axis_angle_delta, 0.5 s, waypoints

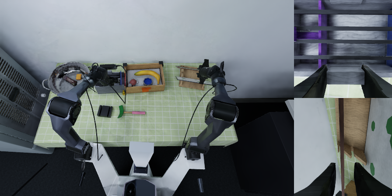R 445 -372 168, 64 5 -77, -77 14 -63, 21. L 383 197 118, 31 3 -95, 8 -100 0, 40. Camera -142 -29 938, 46 -2 -89, 0 -100 2

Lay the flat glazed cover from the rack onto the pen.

right position: 0.0 0.0 0.0; rotation: 0.92 -0.27 -0.28 0.2; gripper: 2.0
left position: 0.0 0.0 2.3; rotation: -0.22 -0.93 -0.31 1.3; gripper: 2.0
